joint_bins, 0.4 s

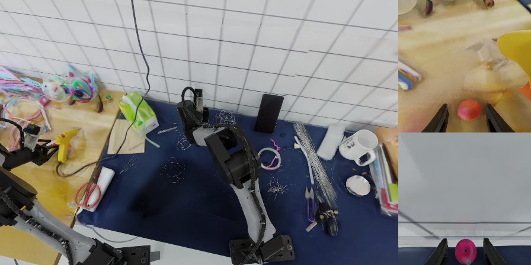R joints 25 137 83 19 34 21, 563 -78 13, 84 -24 -48, -26 -96 2, 43. L joints 48 142 108 -45 49 75, 428 518 15, 64 -41 -64, -53 -85 1, 46. Camera 24 -33 819, 46 -4 -89, -8 -100 0

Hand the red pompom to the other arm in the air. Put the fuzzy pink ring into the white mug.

128 128 129 127 128 128 119 128 128 128 128 128 128 128
